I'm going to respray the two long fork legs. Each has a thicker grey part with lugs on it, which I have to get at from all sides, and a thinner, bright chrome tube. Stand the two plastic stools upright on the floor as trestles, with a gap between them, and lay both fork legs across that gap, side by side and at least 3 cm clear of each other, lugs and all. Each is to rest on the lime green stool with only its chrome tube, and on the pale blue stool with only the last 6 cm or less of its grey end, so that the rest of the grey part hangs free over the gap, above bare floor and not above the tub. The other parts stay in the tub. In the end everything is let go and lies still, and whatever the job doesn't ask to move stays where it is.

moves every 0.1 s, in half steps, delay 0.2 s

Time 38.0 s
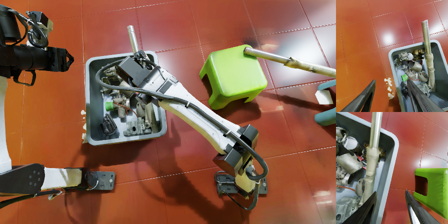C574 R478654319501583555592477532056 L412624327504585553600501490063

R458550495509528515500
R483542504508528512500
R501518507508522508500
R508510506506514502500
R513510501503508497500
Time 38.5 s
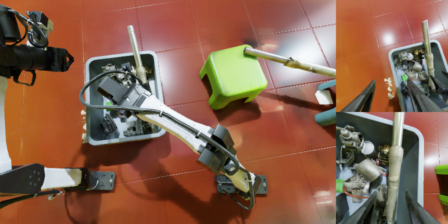C574 R468662318499582557597486521056 L412624327504585553600501490063

R513510501504506495500
R513510501502504494500
R513506501504504495500
R509502499504504495500
R506498500
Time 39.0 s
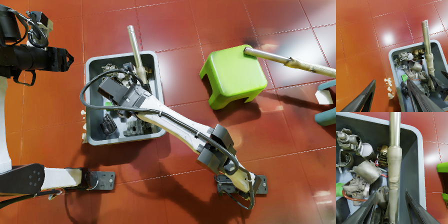C574 R469664318501582558597486518056 L412624327504585553600501490063

R502494501
R502496501
hold
hold
hold
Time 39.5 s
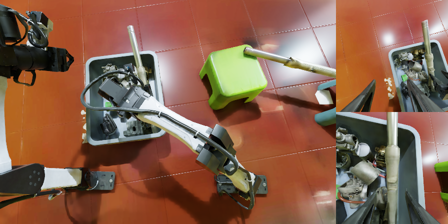C574 R470664318503580559597484516056 L412624327504585553600501490063

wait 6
R498508510
R499520519
R499534528
R502552531
R511568535494498493500
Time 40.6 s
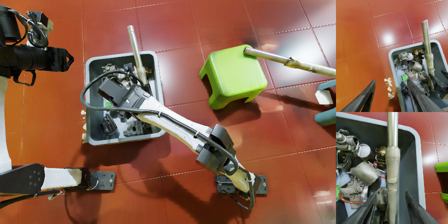C574 R468664320500579561598487516056 L412624327504585553600501490063

R518578536491498490500
R515576530491496492500
R511568524492496494500
R510552513492496494500
R509542504492496492500
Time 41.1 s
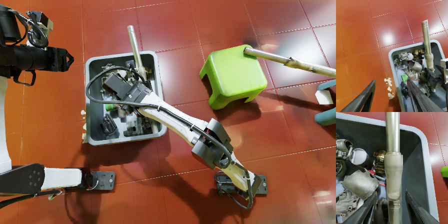C574 R468671326501579561598487515056 L412624327504585553600501490063

R508536501492496494500
R508532501493498495500
R508530501493498495500
R508530501493498495500
R508528501493498495460
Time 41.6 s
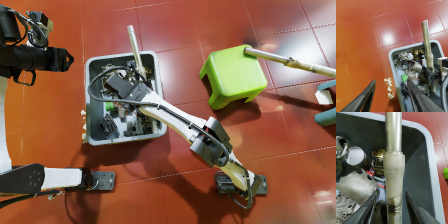C574 R469674327502580560598486516056 L412624327504585553600501490063

R506518500495498496460
R499512497497498501466
R495512496497498501468
R497512497496498500468
R497512497496498500468
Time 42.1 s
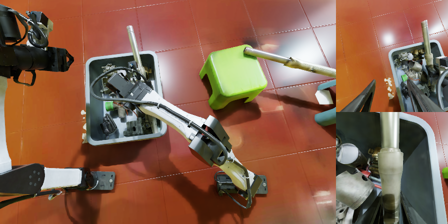C574 R470675327504580560597484516033 L412624327504585553600501490063

R496492498496496505490
R497472501494494508490
R498446506494492515490
R499420508492492518490
R498392510494488526490
R495362513499488532490
R498328510504486541490
R499294508507484551490
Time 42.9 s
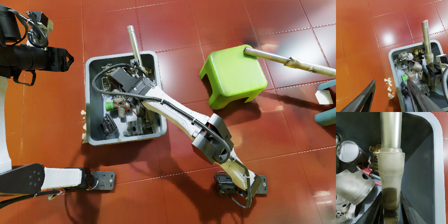C574 R471675327497587550597491521033 L412624327504585553600501490063

R501260507510484559490
R502228505517484563490
R497216503526486563490
R487210501530486563490
R480230502535490556490
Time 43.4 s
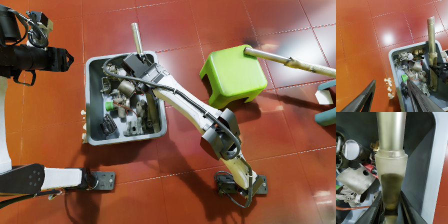C574 R474669327480592533596512525033 L412624327504585553600501490063

R477250503537494551490
R478264506539496547490
R482266507540498545490
R483266508542498544490
R485266509542500544490
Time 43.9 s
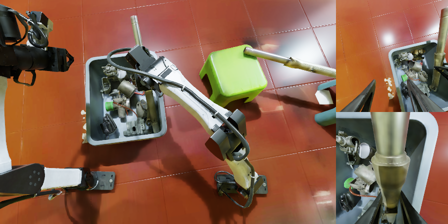C574 R474666326475592530595517527033 L412624327504585553600501490063

R485272509540500543490
R489288506537500540490
R492320503532500533490
R499362497523500523490
R504410495513500514490
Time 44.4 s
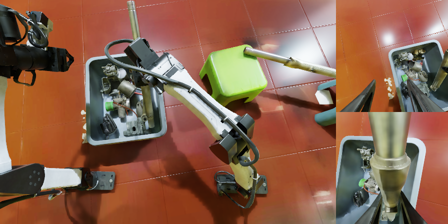C574 R471645328462583542591526531033 L412624327504585553600501490063

R506456496506500507490
R504492495
R501508498
R500510500
R499510502
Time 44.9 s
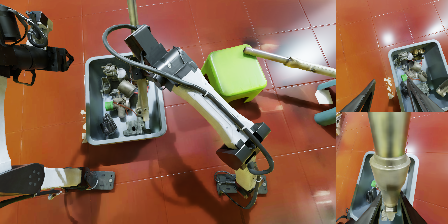C574 R471636328458579546590529532033 L412624327504585553600501490063

R497508501
R497508501
R497508501
R499508502
R499506502
R499508502
R500508500
R500508500
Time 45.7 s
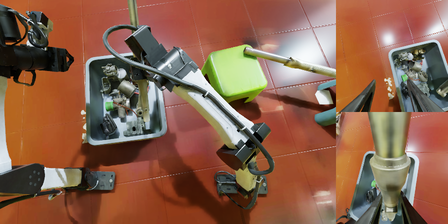C574 R471636328458579546590529532033 L412624327504585553600501490063

R516486494493502506490
R531462487488502512490
R552440481483502519490
R569416475481504525490
R585398473485502526490
R593394465487498525490
R609418459490488513490
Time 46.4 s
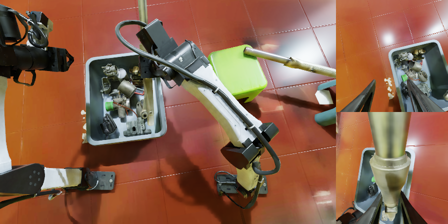C574 R481632326456582537589537526033 L412624327504585553600501490063

R618450457491478501490
R625488457490470487490
R626516460489464480490
R621534464489460476490
R621536466489458474490
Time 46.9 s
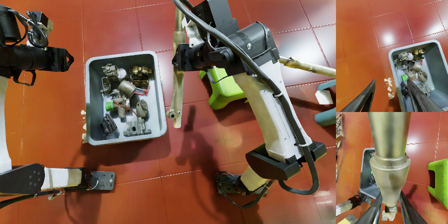C574 R510619322457584533590536526033 L412624327504585553600501490063

R620534468497456471490
R620530468506456470490
R623530472508456465490
R627534471505458458490
R629542478499460452490
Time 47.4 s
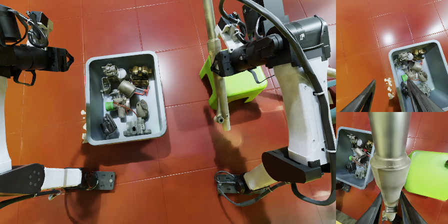C574 R542622319473591532589511544033 L412624327504585553600501490063

R628554480492462447490
R631560484484464445490
R633562484480464444490
R641560486475462446490
R646562484469460446490
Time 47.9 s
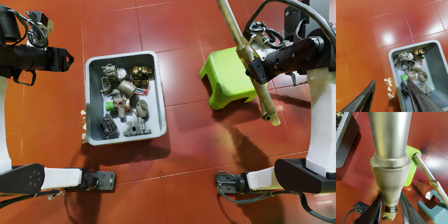C574 R569625319498594533579481559033 L412624327504585553600501490063

R645560485468458452490
R644568489464456457490
R641576495464454463490
R638586497464452467490
R634596500461450475490
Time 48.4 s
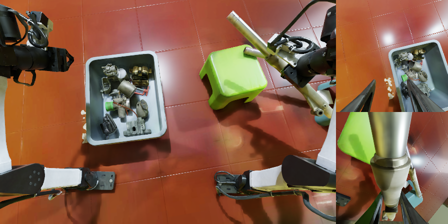C574 R595625318516593533561465571033 L412624327504585553600501490063

R630600496457450478490
R600606495456456486490
R573606496459462494490
R542608494459472500490
R521612491458478506490
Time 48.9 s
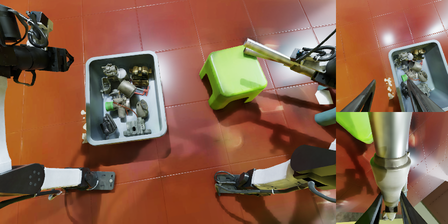C574 R620633319524593529538464585033 L412624327504585553600501490063

R508618491459486509490
R505620487459492511490
R502618486459494511490
R501614481459496511490
R500608478459498509490
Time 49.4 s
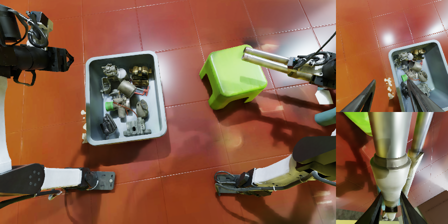C574 R622643321520596521531473591033 L412624327504585553600501490063

R501604477459498509490
R502590475465498507490
R500578474467498506490
R499566471470498505490
R499562471470498505490
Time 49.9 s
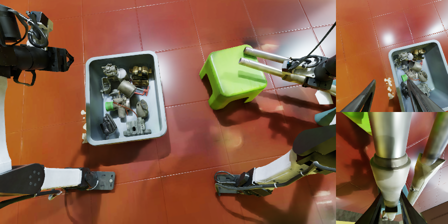C574 R622651322518597515531480593033 L412624327504585553600501490063

R499562471470498505490
R499562471470498505490
R500556474474498504490
R498538480482498501490
R497518488490500502490
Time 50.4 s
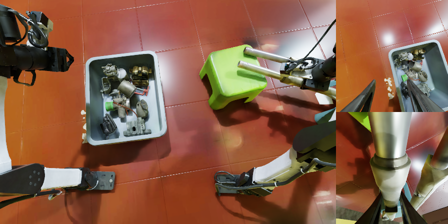C574 R623656320517598507531488594033 L412624327504585553600501490063

R497518488490500502490
R498518488491500501490
R498516490493500501490
R498516490493500501490
R498516490493500501490
R498516490492500503490
R498516490494500504490
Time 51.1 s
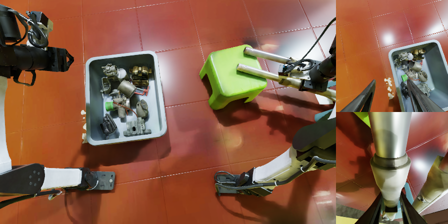C574 R623656320517598507531488594033 L412624327504585553600501490063

R498516490494500504490
R497516492494500504490
R497516492494500504490
R496514494494498504490
R496514494494498504490
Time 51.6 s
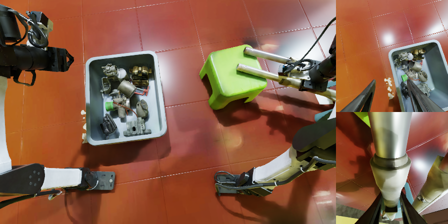C574 R623656320518598507530488594033 L412624327504585553600501490063

R496514494494498504490
R496514494494498504490
R496514494495498502490
R496514494495498502490
R496514494494500504490
R496514494494500504490
R496514494494500504490
R496514494494500504532
R496514494494500504532
R497512497497500503526
R502496520509500499500
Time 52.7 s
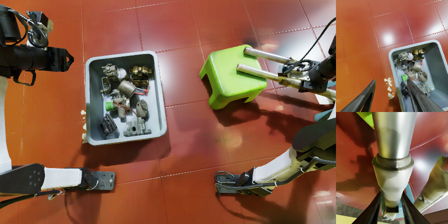C574 R622658316517599500530495595063 L412624327504585553600501490063

R501488522513500501500
R500488520511500500500
R496462516511500500500
R491436511508502501500
R487410505516502498500
